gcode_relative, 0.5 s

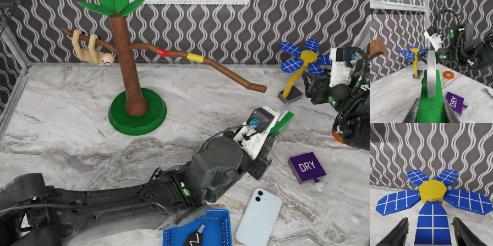R 543 -354 170, 95 19 -23, 20 -98 -1, 60. L 312 -169 238, 69 -72 -9, -72 -69 0, 27. Camera 0 4 714, 57 0 -82, 0 -100 1

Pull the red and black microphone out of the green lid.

T1 G91 G1 X-56.2 Y-2.3 Z9.6 A-0.5 B1.5 C2.7 S60.1
T2 G91 G1 X-13.5 Y13.2 Z-13.1 A-0.4 B0.4 C-15.2 S0.0
